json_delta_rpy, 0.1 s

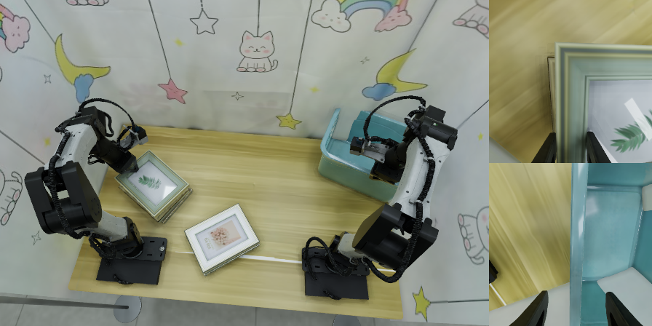R 230 -391 206, 18 11 -98, 92 -37 13, 54. L 239 346 100, 8 -25 -97, -58 -80 16, 27. Camera -162 -40 955, 46 3 -89, 7 -100 1

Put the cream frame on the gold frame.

{"left": {"position": {"x": -0.2, "y": 1.1, "z": -3.7}, "rotation": {"roll": 0.1, "pitch": -0.1, "yaw": 0.2}, "grip": 0.00}}
